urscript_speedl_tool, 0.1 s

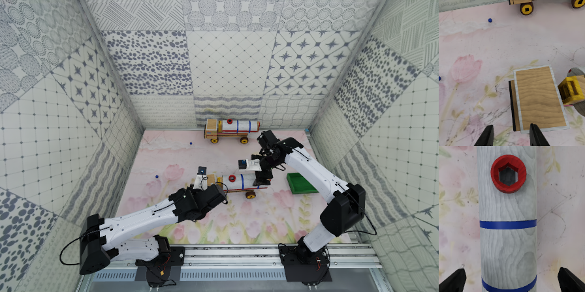R 157 710 405, -38 92 5, -5 -7 100, 87. L -78 698 339, -6 64 77, 99 13 -3, 34. Camera 894, 0 78 63, 100 0 0

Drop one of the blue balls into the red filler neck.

speedl(in_tool([0.000, 0.000, 0.000, -0.01, -0.03, -0.01]), a=5) # right
rq_move(0) # right
speedl(in_tool([0.034, -0.076, 0.015, 0.00, -0.08, -0.07]), a=5) # left
rq_move(155) # left
